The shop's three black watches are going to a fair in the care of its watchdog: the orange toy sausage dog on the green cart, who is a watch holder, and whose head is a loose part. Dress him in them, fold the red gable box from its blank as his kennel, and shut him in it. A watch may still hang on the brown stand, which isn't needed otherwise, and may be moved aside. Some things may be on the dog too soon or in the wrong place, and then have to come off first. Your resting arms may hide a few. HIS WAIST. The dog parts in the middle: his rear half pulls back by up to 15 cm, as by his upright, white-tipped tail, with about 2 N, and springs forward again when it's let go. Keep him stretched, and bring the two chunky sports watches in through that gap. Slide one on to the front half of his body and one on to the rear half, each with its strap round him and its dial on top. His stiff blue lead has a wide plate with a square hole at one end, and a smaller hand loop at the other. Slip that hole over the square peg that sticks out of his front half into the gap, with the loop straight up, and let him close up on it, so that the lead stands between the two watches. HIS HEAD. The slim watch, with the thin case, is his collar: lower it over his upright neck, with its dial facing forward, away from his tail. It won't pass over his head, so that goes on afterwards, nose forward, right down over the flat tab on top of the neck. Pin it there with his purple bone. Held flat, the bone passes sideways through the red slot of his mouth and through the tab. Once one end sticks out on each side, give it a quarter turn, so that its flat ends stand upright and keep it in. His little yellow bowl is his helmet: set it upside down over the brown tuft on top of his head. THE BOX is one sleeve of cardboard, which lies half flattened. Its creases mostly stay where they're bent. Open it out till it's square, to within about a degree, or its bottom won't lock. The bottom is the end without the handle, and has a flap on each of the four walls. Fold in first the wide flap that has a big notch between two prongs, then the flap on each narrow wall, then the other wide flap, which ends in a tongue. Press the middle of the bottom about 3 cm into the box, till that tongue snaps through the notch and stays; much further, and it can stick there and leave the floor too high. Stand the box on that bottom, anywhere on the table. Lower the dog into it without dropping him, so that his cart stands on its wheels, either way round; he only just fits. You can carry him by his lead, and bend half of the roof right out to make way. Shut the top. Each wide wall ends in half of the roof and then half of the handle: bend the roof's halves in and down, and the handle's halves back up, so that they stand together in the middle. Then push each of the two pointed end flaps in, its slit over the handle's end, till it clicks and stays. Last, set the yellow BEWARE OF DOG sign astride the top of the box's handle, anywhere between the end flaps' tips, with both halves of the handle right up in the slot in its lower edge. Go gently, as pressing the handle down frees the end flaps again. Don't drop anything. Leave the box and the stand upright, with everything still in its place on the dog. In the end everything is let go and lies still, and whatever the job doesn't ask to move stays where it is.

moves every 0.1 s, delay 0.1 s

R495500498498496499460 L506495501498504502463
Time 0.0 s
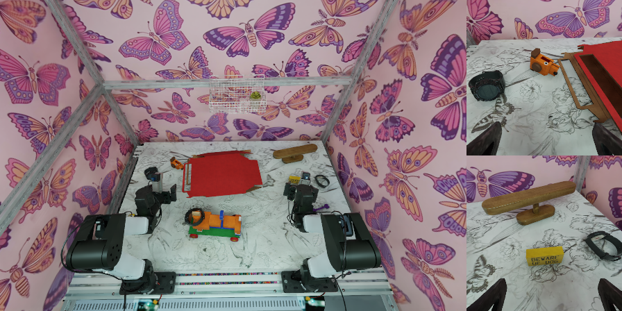C551 R575707372527539588596496473092 L418708373508539592600500491093

R491500496496491499460 L511491503496508504463
R480498491493482497466 L524477503493518507480
R471496487491474496486 L535463504491527509500
R460498480489465495493 L548456490489535511500
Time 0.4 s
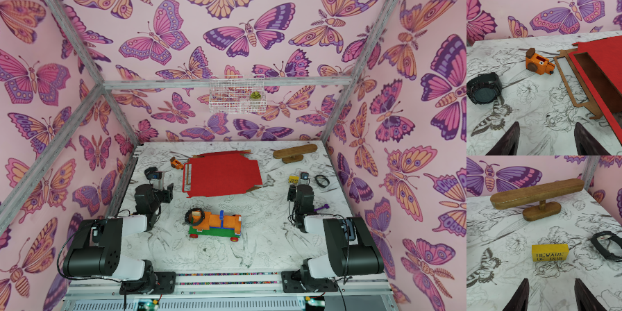C551 R571705371517542589599494485040 L421701375516543589598505480056

R453505474486460495500 L555462474485540512500
R447508467486456496500 L559474452481544511500
R443509462487454497500 L559480440480546510500
R440504458490453500500 L558485429482547507500
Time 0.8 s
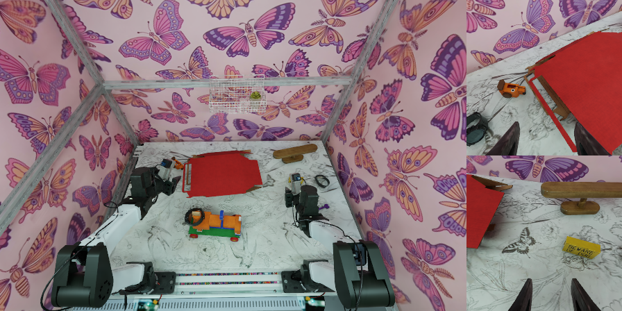C551 R558704363484551585597490524039 L437685369542552574582514444056

R439500456493452502500 L558486424484548504500
R438495454496452504500 L557490423487549501500
R438490453499451507500 L555490425489549498500
R439484451501451510500 L553496432491547495500
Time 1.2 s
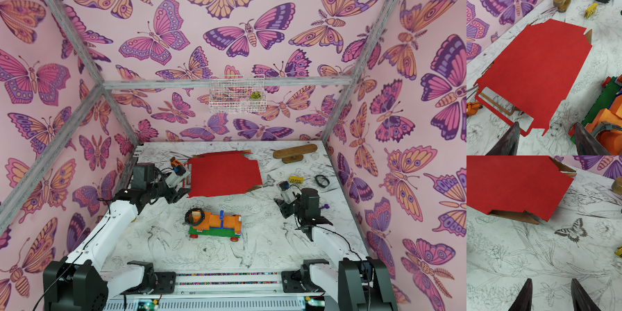C551 R542705350450555566578495563039 L454680350566562542547509412056

R441481450503452512500 L551501438492546492500
R445478450504454514500 L545508450493540491500
R449476450505455516500 L539510459494535490500
R458477457505461516500 L530506470497526490500
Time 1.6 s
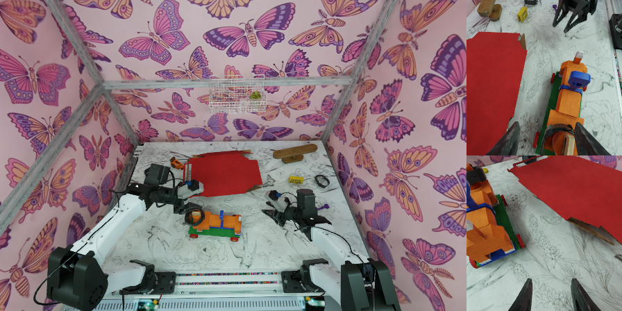C551 R526701337421547539544500590039 L468684335579561507508500400056

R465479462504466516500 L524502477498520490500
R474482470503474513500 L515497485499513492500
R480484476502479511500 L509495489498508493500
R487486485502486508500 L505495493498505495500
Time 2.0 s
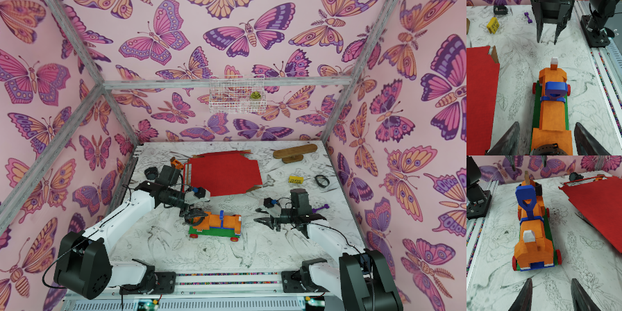C551 R517698328408537516518501598039 L473686331582557495494500400056

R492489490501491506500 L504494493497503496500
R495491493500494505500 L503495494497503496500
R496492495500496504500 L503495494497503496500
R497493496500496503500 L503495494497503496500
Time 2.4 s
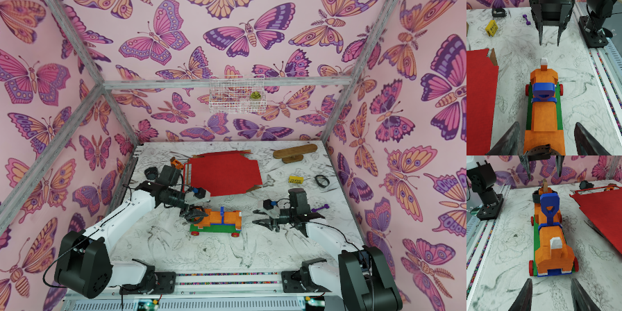C551 R516697327407534512513500599039 L473686331582556495493501400056

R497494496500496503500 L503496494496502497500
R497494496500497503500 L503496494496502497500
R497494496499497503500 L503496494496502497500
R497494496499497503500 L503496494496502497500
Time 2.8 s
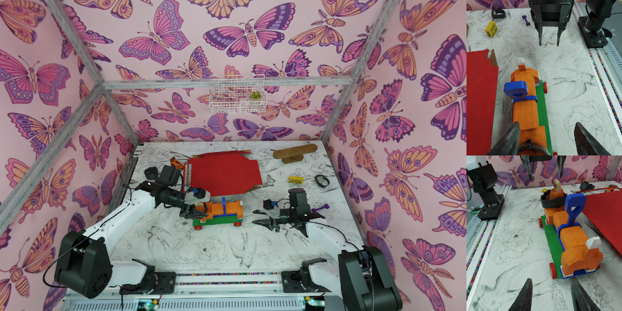C551 R516697327407534512513500599039 L474686331582556495492502400056

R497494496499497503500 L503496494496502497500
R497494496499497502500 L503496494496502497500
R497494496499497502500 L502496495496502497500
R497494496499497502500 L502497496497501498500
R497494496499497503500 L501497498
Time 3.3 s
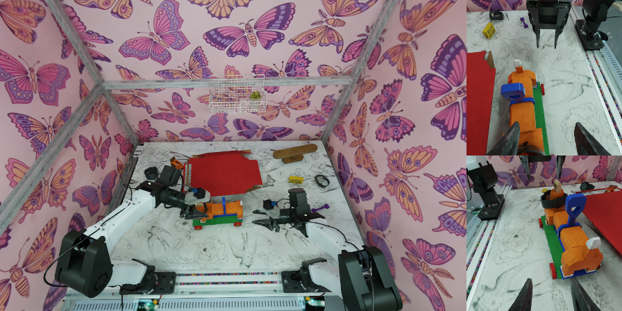C551 R516697327407534512513500599039 L474686330583554492491499400056

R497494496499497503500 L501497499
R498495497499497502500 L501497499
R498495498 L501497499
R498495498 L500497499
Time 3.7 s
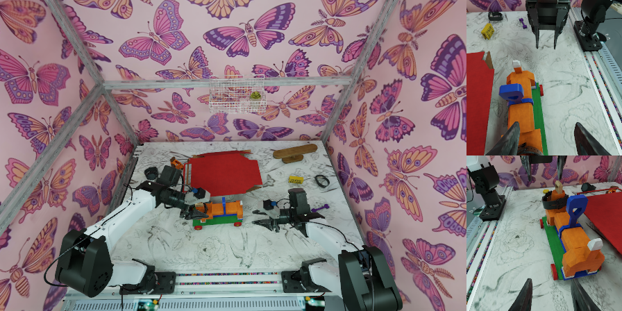C551 R516696327406533511512500599039 L474686330584554491491499400056

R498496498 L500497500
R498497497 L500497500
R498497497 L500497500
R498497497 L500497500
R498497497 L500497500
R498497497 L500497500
